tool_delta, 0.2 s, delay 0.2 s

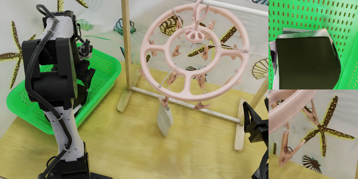R 332 534 389, -17 -6 98, 98 0 17, 57. L -197 669 582, 1 100 -3, 93 -2 -38, 92. Camera 780, 1 77 63, 100 -1 0

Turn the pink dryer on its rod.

R491484511517503503499 L500495502501500501500
